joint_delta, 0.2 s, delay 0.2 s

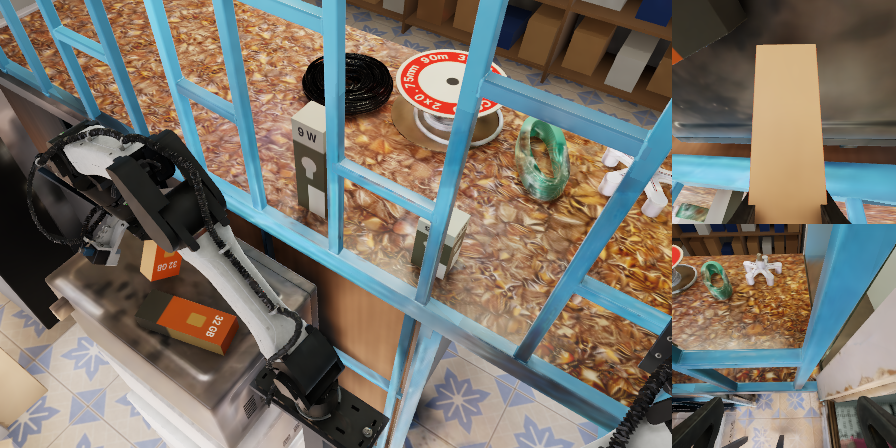R joints -42 39 65 -67 -33 -26, 188 -218 325, 83 -2 -55, -2 -100 0, 94. L joints 85 138 116 -77 19 -86, 90 595 55, 32 -16 -93, 15 98 -12, 33. Camera -231 -22 828, 52 36 -78, 57 -82 0

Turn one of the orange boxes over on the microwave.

L445461500535275384496
